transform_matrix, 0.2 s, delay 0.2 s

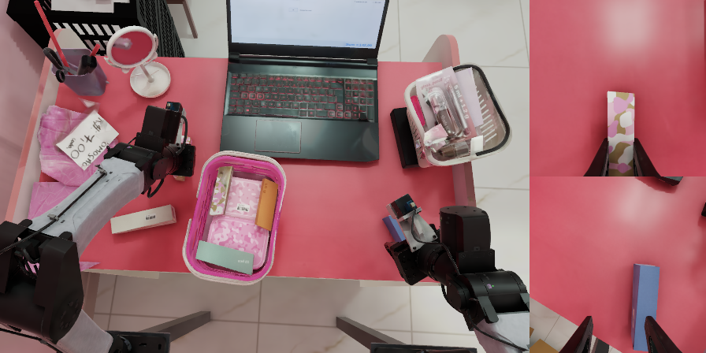R 238 -248 87, 37 24 -90, 51 -86 -3, 48. L 421 215 22, 38 -3 -92, -9 -100 0, 21. Camera 144 -8 844, 27 4 -96, 4 -100 -3
right matrix: 0.780 0.507 0.366 0.238 0.445 -0.862 0.244 -0.248 0.440 -0.027 -0.898 0.087; gripper: 0.048
left matrix: 0.921 -0.086 0.380 0.421 -0.079 -0.996 -0.035 0.215 0.381 0.002 -0.924 0.022; gripper: 0.021

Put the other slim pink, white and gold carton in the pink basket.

right matrix: 0.768 0.468 0.436 0.253 0.410 -0.884 0.227 -0.270 0.492 0.005 -0.871 0.085
left matrix: 0.922 -0.086 0.379 0.421 -0.079 -0.996 -0.034 0.215 0.380 0.001 -0.925 0.022; gripper: 0.016
